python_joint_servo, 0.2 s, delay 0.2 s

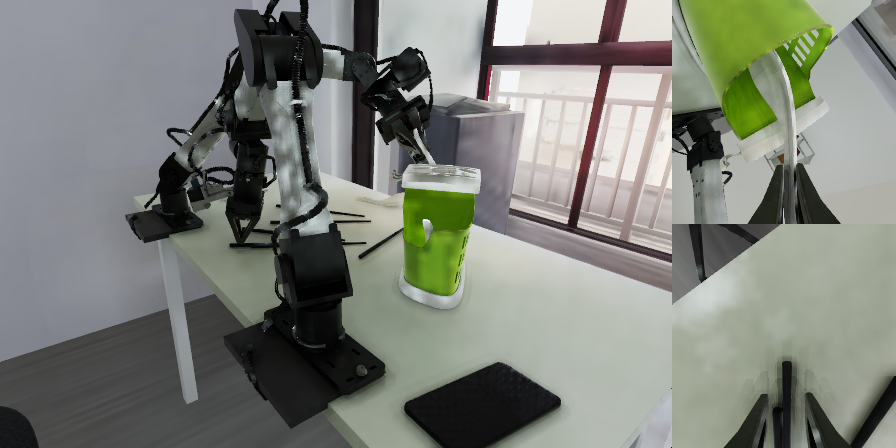R joints 76 112 76 -49 -11 -71, 58 57 27, -17 11 -98, 53 85 0, 28. L joints -43 133 129 -44 49 -103, 331 -173 214, -20 -85 -49, 72 -47 51, 10. Camera -265 -705 362, 56 75 -36, 80 -60 0
right.servo_j([1.329, 1.960, 1.325, -0.864, -0.189, -1.248])
right.gripper.move(0.028)
left.servo_j([-0.748, 2.327, 2.250, -0.771, 0.856, -1.803])
left.gripper.move(0.010)

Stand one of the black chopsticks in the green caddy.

right.servo_j([1.321, 1.995, 1.307, -0.818, -0.189, -1.247])
right.gripper.move(0.027)
left.servo_j([-0.754, 2.456, 2.261, -0.652, 0.844, -1.820])
left.gripper.move(0.006)
